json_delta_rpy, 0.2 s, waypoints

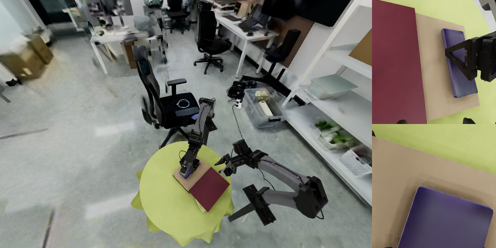R 339 28 68, 35 30 -89, 67 -74 1, 69. L 175 115 156, 76 -20 -61, 23 -80 55, 47. Camera 476 373 985, -22 -60 -77, -94 35 0

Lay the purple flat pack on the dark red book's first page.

{"right": {"position": {"x": 1.5, "y": 17.7, "z": -2.2}, "rotation": {"roll": 3.9, "pitch": -2.1, "yaw": 1.4}, "grip": 0.47}, "left": {"position": {"x": 0.0, "y": 0.2, "z": -0.2}, "rotation": {"roll": 0.1, "pitch": 0.0, "yaw": 0.0}, "grip": 0.52}}
